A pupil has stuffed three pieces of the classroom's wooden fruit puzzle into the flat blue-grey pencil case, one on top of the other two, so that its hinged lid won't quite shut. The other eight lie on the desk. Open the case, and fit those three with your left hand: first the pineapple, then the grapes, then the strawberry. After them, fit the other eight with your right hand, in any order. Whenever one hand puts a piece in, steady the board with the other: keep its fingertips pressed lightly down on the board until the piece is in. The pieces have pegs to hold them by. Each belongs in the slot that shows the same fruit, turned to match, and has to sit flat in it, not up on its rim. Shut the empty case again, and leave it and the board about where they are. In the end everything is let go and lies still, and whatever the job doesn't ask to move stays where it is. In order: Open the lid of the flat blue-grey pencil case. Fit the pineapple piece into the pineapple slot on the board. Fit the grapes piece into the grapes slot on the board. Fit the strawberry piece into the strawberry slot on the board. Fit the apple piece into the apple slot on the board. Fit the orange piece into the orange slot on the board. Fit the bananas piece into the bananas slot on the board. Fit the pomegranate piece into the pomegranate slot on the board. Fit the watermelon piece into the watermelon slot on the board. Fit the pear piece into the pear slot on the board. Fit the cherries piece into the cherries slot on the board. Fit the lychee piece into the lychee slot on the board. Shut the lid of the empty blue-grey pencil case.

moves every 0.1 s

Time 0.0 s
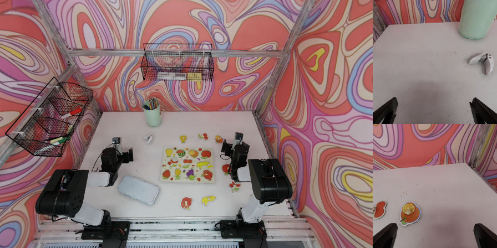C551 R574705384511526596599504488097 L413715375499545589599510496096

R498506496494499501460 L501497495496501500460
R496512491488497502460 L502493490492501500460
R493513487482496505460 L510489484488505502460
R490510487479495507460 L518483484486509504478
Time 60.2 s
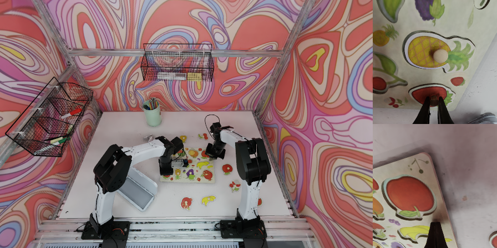C551 R541728365480598502592520466000 L475728343496599486509486401011

L498503500
L499502500
L499502500
L499502500
L499502500
L499502500
L499502500
L499502500
L499502501
L499502500
L500500500500500500514
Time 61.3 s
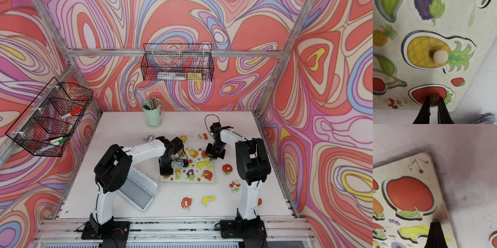C551 R541728365480598502592520466000 L475729342495599486509486401012

L500497501501500499512
R502488498 L500489500501500499510
R503475495 L499481502
R510462496504498497500 L502482504503506499500
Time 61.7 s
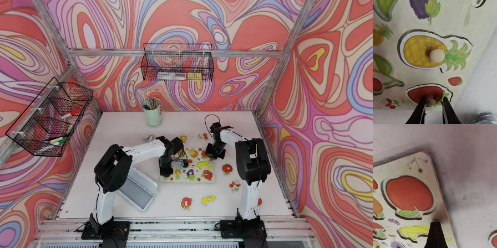C551 R542727364480598500592519466000 L475728342495599484509484402023

R517450498508496495500 L505482506504512498500
R535454494512488491536 L510485511506529496477
R551465487513482487536 L513488513506544494477
R558489474508477485524 L517490516506558494492
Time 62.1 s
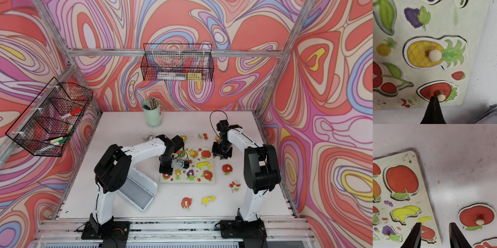C551 R552718361487599507596515476035 L477726345495599487485486402000

R557507467503474485500 L520493516506567494500
R540517476501478489500 L521494516507565494500
R525519488502482493500 L519493514507559494500
R511511500504488496500 L514494510506542496500
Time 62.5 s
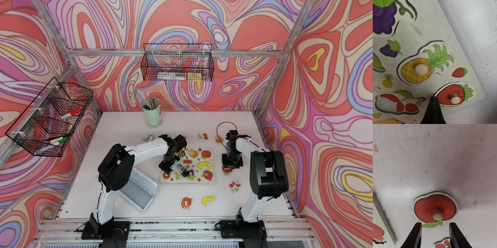C551 R565726350495600501600505494035 L482728349494599492434490425000

R504506505504493498500 L511497508505528497500
R502500507504496499500 L508496505504516498500
R501498506503498499500 L507495504504510498500
R501497504 L506492503504506498500
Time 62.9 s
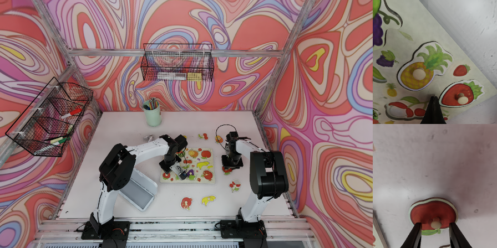C551 R565728351496600504600504499035 L483729350494600494423491437000

R501496503 L506492503503504498500
R501496502 L505492502503503498500
R501496501 L505492502503503498500
R501496501 L505492501503503498500
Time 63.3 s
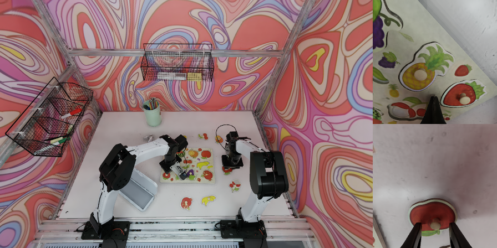C551 R565728351496600504600504499035 L484729350494600495422492438000

R500496501 L504492501502502498500
R500496502 L502492502
R500496502 L501493502
R500496502 L501493502
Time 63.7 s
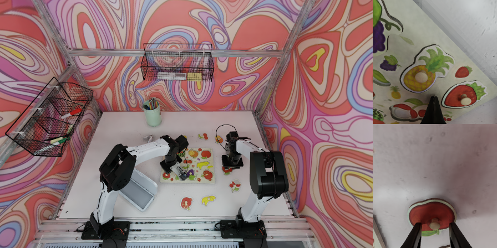C551 R565728351497600504600503499035 L484729350494600496420493440000

R500496502 L501493502
R500496503 L501494502
R500496503 L500496502
R500497502
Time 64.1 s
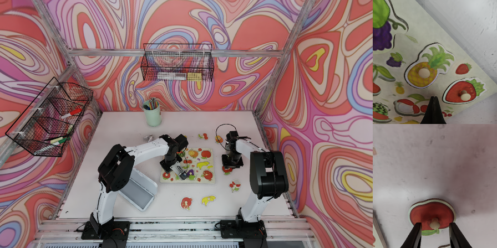C551 R565727352497600504600503499035 L485727350495600497420494440000

hold
hold
hold
R500500501500500500489 L501501499500499500500
R501501502500500500489 L501502498500498500500
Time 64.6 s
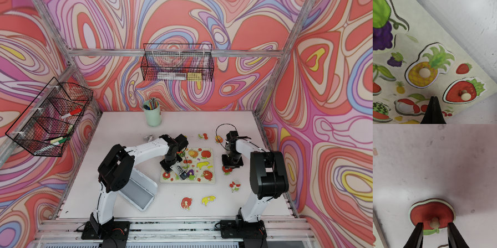C551 R565727352497600505600503499028 L485727351495600497420495440000

R501506499498500500489 L500504498
R501511497496500500495 L500505498
R501511497496500500494 L499506498
R500511497496500500500 L498507497
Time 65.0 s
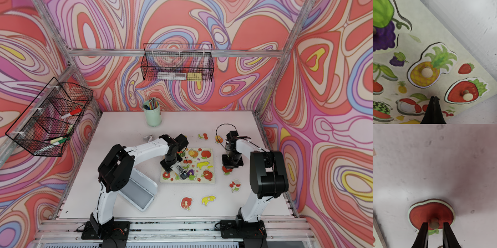C551 R566727352497600504600503499018 L485727351496600498420496440000

R500508498497500500481 L498509497
R500505499499500500482 L497510496
R500493495498500500488 L497510496
R501482491497500500488 L496511495498498502500
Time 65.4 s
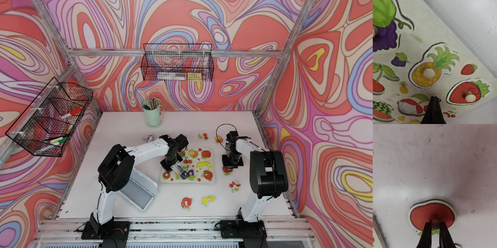C551 R566727351497600503600503499012 L486727352497600499420497440000

R493472499497502500488 L496511495498498502500
R485466509499505500490 L496512495498498502500
R465477525499512499490 L496512495498498502500
R448491532497518499490 L496512494498498502500
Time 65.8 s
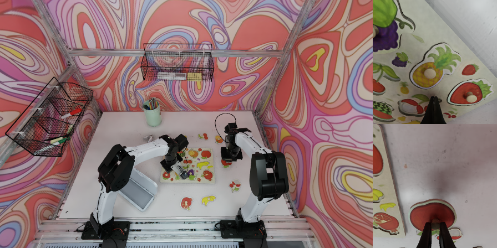C551 R560715358497600507600503495012 L486727352497600499420497440000

R436507541496523500490 L495512494498498502500
R434516546496528500490 L495511494498498502500
R450522537497526500490 L497509495498498502500
R464527526498522500490 L499505498
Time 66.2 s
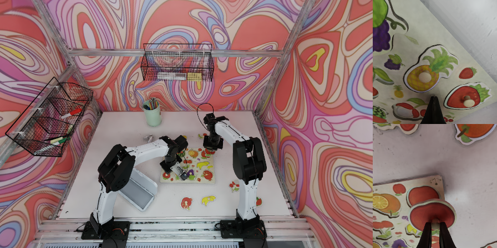C551 R540717374497600509597505476012 L485729351496600498421496438000

R484529507496516499490 L499505498
R493528500496510499490 L499505498
R496521498497506499490 L499505498
R496517499498503500490 L499505498
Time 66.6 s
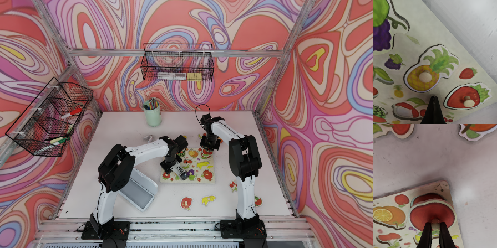C551 R539720375498600507594504466012 L485729351496600498422496438000

R496516497 L499505498
R497516496497501499490 L499505498
R497516496497501499490 L499505498
R497516496497500499490 L499505498
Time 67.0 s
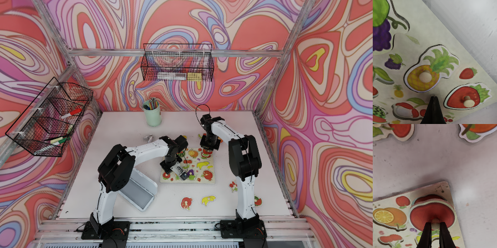C551 R539721375498600507594504465012 L485729351496600498422496438000

R497515495497500499490 L499505498
R498512495 L499504498
R499506497 L499504498
L499504498
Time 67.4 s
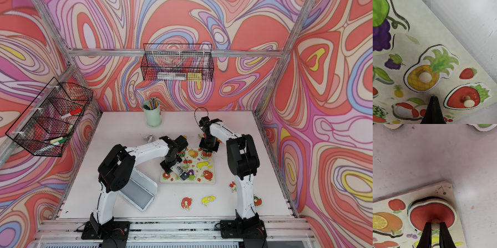C551 R538725374499600505594502465012 L485729351496600498422496438000

L499504498
L499504498
L499504498
R498499501 L499504498
R496500501501499500490 L499504498
R496500501 L499504498
R497501501 L499504498
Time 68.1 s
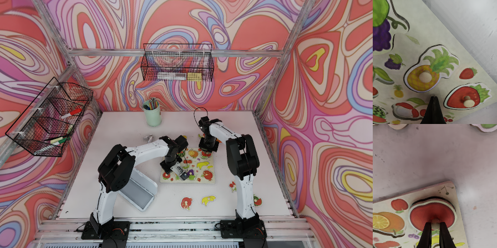C551 R537725374499600505594503466012 L485729351496600498422496438000

L499504498
R500502500 L499504498
R501504499499499500490 L499504498
R501506498498499499490 L499504498
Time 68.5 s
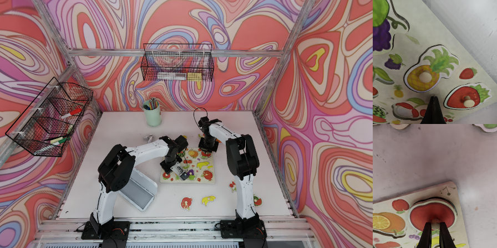C551 R537725374499600506594503466012 L485729351496600498422496438000

R501507498 L499504498
R501507498497500499490 L499504498
R501505499 L499504498
R500502500 L499504498
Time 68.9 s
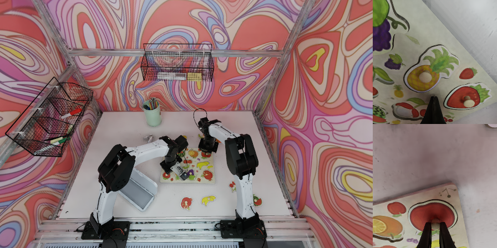C551 R537727374499600504594502466012 L485729351496600498422496438000

L499504498
L499504498
L499504498
L499504498
L499504498
L499504499
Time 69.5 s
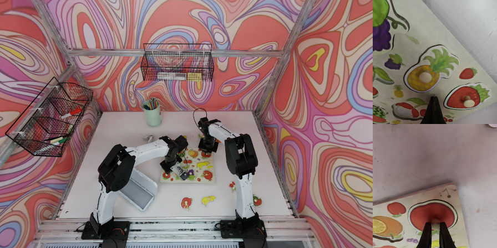C551 R537727374500600503594501466012 L485729351496600498422496438000

L499504498
L499504498
R500499500501500500514 L499504498
R500496501501500500512 L499504498
R501486496500500500510 L499504498
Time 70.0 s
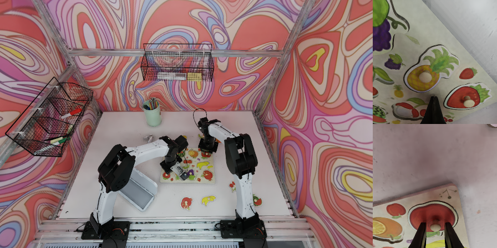C551 R537727374500600503594501466024 L485729351496600498422496438000

R502476493499500500500 L499504498
R505466500500496501500 L499504498
R507458508502491503500 L499504498
R517464523505476505512 L499504498
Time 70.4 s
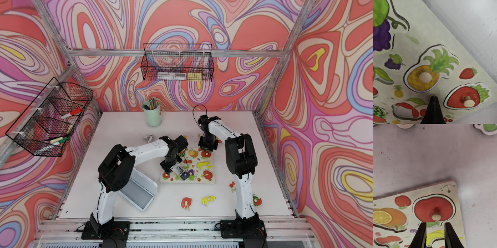C551 R537722376499600503596502471026 L485729351496600498422496438000

R528475531505461506512 L499504498
R543487546507447504507 L499504498
R549495557508436503500 L499504498
R544503555510435500500 L499504498
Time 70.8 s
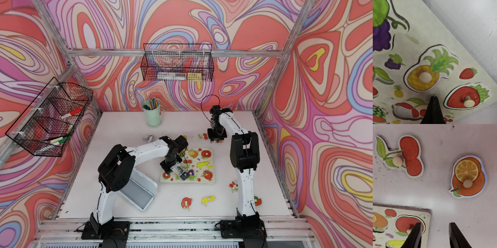C551 R550719393492599509599506515035 L485729351496600498422496438000

R536505548511436499500 L499504498
R522509528509450499500 L499504498
R510513517507463500500 L499504498
R501511506504477501500 L499504498
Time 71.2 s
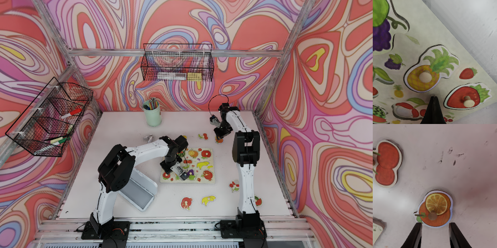C551 R558724403490599511583502556035 L485729351496600498422496438000

R499509502502486501500 L499504498
R499506500501493501500 L499504498
R499502499500496502500 L499504498
L499504498
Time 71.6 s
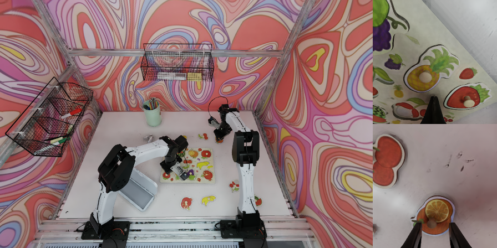C551 R558727403489599510578502563035 L485729351496600498422496438000

R500498499 L499504498
R500497499 L499504498
R499497499 L499504498
R499497499 L499504498
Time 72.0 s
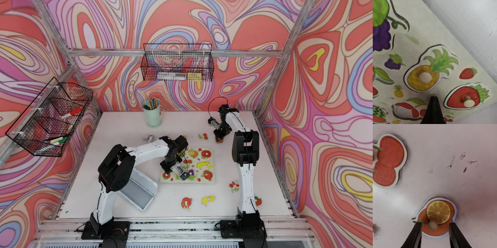C551 R557727403488599510577503564035 L485729351496600498422496438000

R499497499 L499504498
R500497499 L499504498
R501496500 L499504498
R501496501 L499504498
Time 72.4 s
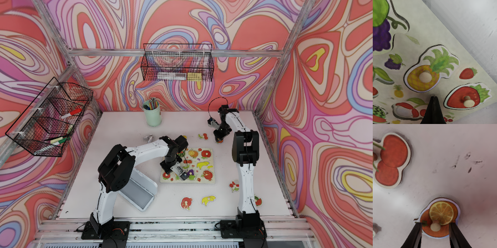C551 R557728403487599509577504564035 L485729351496600498422496438000

R501495501 L499504498
R501495502 L499504498
R501495501 L499504498
R501495501 L499504498
R501495501 L499504498
R501496501 L499504498
R500495501 L499504498
R500495501 L499504498
R500496501 L499504498
R500497501 L499504498
L499504498
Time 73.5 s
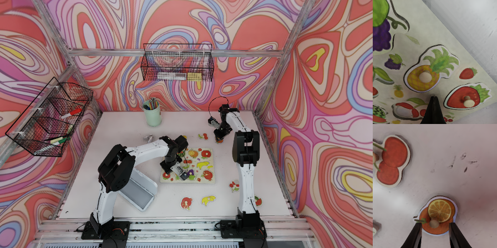C551 R557726403487599510577503564035 L485729351496600498422496438000

L499504498
L499504498
R498502500500500500490 L499504498
R496503501500499500490 L499504498
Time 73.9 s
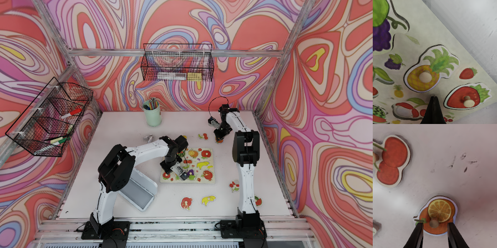C551 R557726403487599510577503564028 L485729351496600498422496438000

R497515497497499500489 L499504498
R497528494494500499494 L499504498
R498528494494500499494 L499504498
R498527494494500499500 L499504498
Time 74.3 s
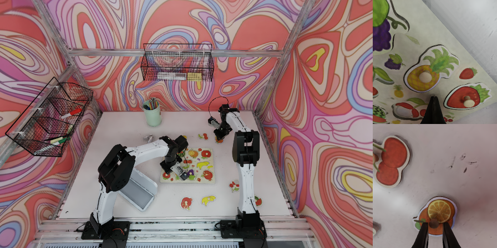C551 R557727403487599510577503564018 L485729351496600498422496438000

R499526494494500499500 L499504498
R499525494494500499500 L499504498
R499524494494500499500 L499504498
R499524494494500499500 L499504498
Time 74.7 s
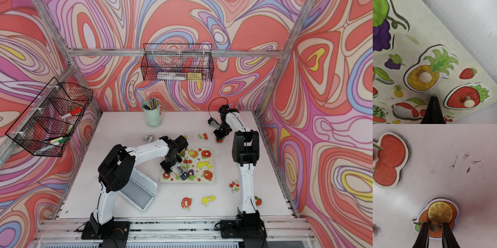C551 R557728403487599509577504564018 L485729351496600498422496438000

R499514497497500500482 L499504498
R499506499499500500482 L499504498
R500487497500500499488 L499504498
R500466496502500500488 L499504498
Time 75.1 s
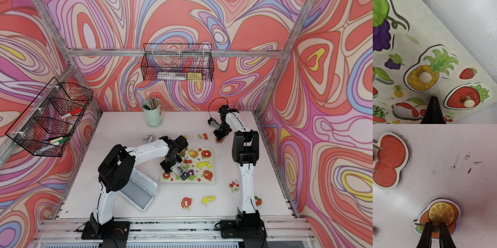C551 R557728403487599509577505564012 L485729351496600498422496438000

R492450498505496500488 L499504498
R485435502510493501490 L499504498
R464442492512482501490 L499504498
R445458477510473500490 L499504498
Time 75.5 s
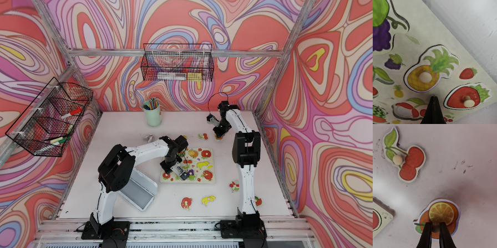C551 R552717401486598512572502570012 L485729351496600498422496438000

R428481457504464500490 L499504498
R420498450501460499490 L499504498
R424504451500460500490 L499504498
R429502456502462501490 L499504498
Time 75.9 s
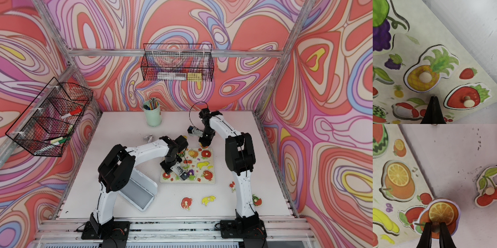C551 R527719383485599502539504592012 L485729351496600498422496438000

R448503470503470502490 L499504498
R463507480503477502490 L499504498
R481507490503487502490 L499504498
R493507496502493502490 L499504498
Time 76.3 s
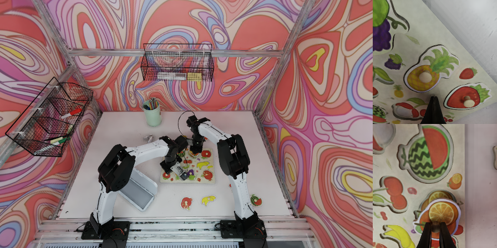C551 R516724375485599498518505598012 L485729351496600498422496438000

R497502499502497502490 L499504498
R497497501502498502490 L499504498
R497494501502498502490 L499504499
R498494500 L499504498
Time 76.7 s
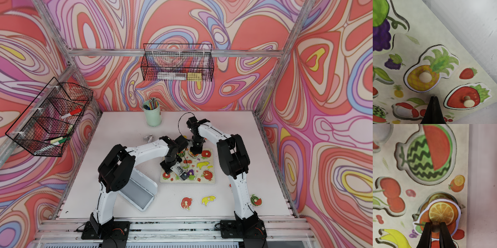C551 R515725376485599499516504599012 L485729351496600498422496438000

R498494500 L499504498
R498494500 L499504498
R499494499 L499504498
R499494500 L499504498
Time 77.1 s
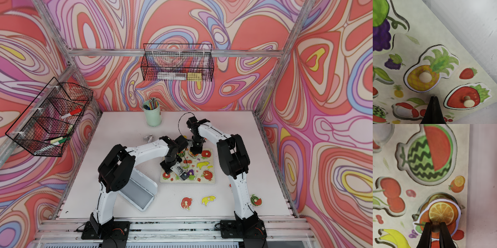C551 R515725375485599499515504599012 L485729351496600498422496438000

R499494500 L499504498
R499494500 L499504498
R499496500 L499504498
R500498500 L499504498
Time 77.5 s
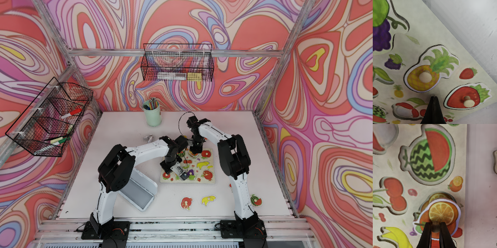C551 R515724376483599500515503599012 L485729351496600498422496438000

L499504498
L499504498
L499504498
R499504500499501500490 L499504498
R498507500499502500490 L499504498
R498508500 L499504498
R498508500 L499504498
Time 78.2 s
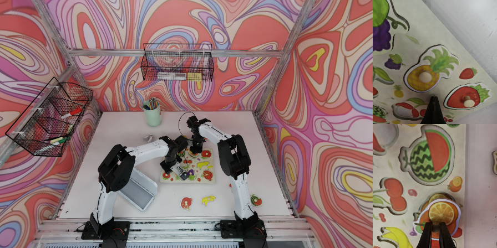C551 R515724376483599500515503599012 L485729351496600498422496438000

R499508500 L499504498
R499508500498502499490 L499504498
R499511499497502499490 L499504498
R500514498497502498490 L499504498
R500515498497502498490 L499504498
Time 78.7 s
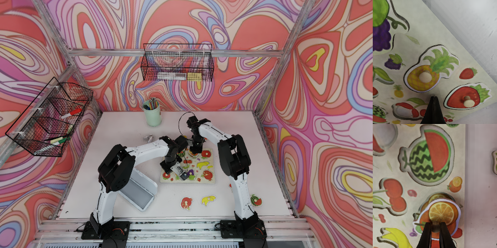C551 R515724376483599500516503599012 L485729351496600498422496438000

R500517498496502498490 L499504498
R500517497496501498490 L499504498
R500516497496501498490 L499504498
R500516498496501498490 L499504498
R500516498496501498490 L499504498
R500516498496501498490 L499504498
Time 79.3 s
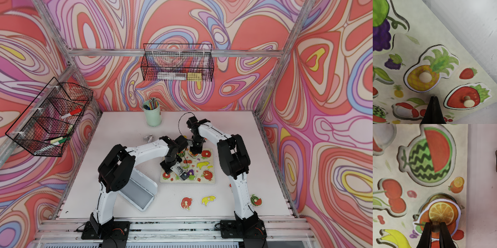C551 R515726375484599498516504599012 L485729351496600498422496438000

R500513499497501499490 L499504498
R499505501 L499504498
R499505500 L499504498
R499505500 L499504498
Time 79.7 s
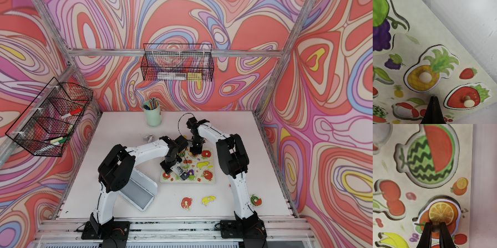C551 R515727375484599497517506598012 L485729351496600498422496438000

R499505499 L499504498
R500505499 L499504498
R498497501501500501490 L499504498
R496489502503500502490 L499504498
R497494501502501501490 L499504498
R497499500500500500490 L499504498
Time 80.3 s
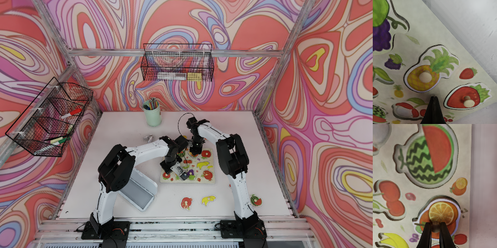C551 R515727375484599497518506598012 L485729351496600498422496438000

R497499500 L499504498
R498499500 L499504498
R499498500501500500514 L499504498
R500497501 L499504498
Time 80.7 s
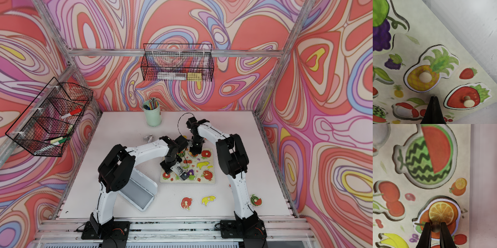C551 R515727375484599497518506598019 L485729351496600498422496438000

R499497499 L499504498
R498495496500499500488 L499504498
R498494495500499500488 L499504498
R498495495500499500493 L499504498
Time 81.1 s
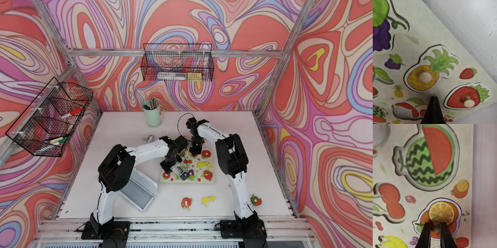C551 R514728375484599496518507598014 L485729351496600498422496438000

R500495500501500500500 L499504498
R502495503502500500500 L499504498
R502500502 L499504498
R503505501500500499500 L499504498
R503505499 L499504498
R503504499 L499504498
R503504499 L499504498
R503504499 L499504498
R503504499 L499504498
R503504499 L499504498
R503504499 L499504499
R503504499 L499504498
R501500500500500500509 L499504498
R499495501501500500509 L499504498
R501482498501500500506 L499504498
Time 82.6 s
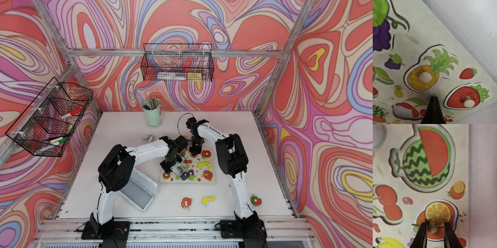C551 R514728376484599497518506598022 L485729351496600498422496438000

R502468494 L499504498
R507454495503504501500 L499504498
R512440498506509502500 L499504498
R526442494507521502513 L499504498
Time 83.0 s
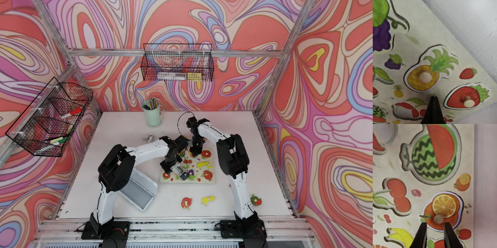C551 R516723374484599496522507597025 L485729351496600498422496438000

R540449487507530502513 L499504498
R556467470503538499508 L499504498
R561480460502541498500 L499504498
R553485449502542497500 L499504498
